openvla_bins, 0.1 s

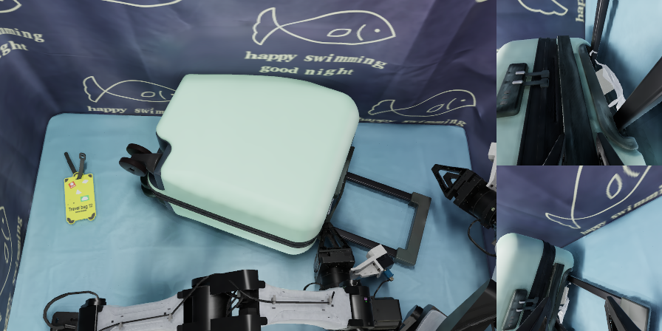R 389 17 979, -47 -53 71, 67 31 68, 53. L 161 135 1006, -7 -82 56, -2 57 82, 29. Camera 1061, 0 -40 -92

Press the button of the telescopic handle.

128 128 128 129 128 128 139 128 129 128 128 128 128 51
